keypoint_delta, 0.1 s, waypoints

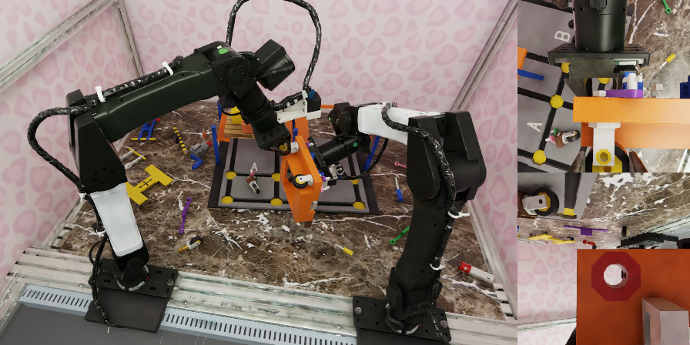R 84 590 535, -85 49 -18, 22 3 -98, 31. L 57 479 519, 47 87 12, 22 1 -97, 31. Camera 746, 0 74 67, 100 0 0

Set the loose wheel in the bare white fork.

R498500499507502469494500529 L505502503494499530508500469
